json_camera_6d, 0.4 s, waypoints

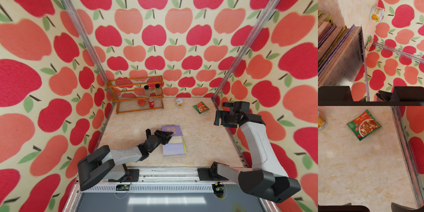R 434 135 668, 9 12 99, 99 12 -11, 74. L 93 203 676, 66 -39 64, -5 -88 -47, 20. Camera 799, -1 -65 -76
{"right": {"position": [0.434, 0.135, 0.668], "rotation": [0.134, -0.985, 0.107, 0.987, 0.122, -0.108], "gripper": 0.074}, "left": {"position": [0.093, 0.203, 0.676], "rotation": [-0.749, -0.279, 0.601, -0.053, -0.879, -0.474], "gripper": 0.020}}

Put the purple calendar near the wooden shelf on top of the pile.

{"right": {"position": [0.435, 0.135, 0.668], "rotation": [0.134, -0.985, 0.107, 0.987, 0.122, -0.109], "gripper": 0.074}, "left": {"position": [0.041, 0.240, 0.633], "rotation": [-0.747, -0.280, 0.603, -0.028, -0.893, -0.449], "gripper": 0.056}}
